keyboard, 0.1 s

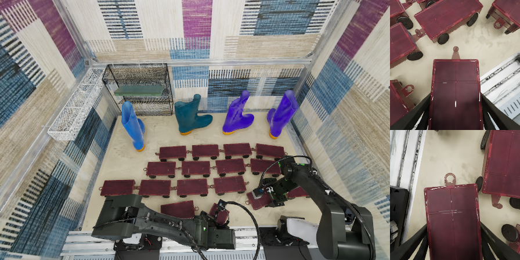R 301 822 269, -42 91 -6, -23 -4 97, 76. L 72 817 168, 30 83 47, 86 -2 -52, 75. Camera 879, -1 78 63, 100 2 0

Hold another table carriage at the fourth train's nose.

R> r2 x7 L> d4 r6 w5 e5 x7
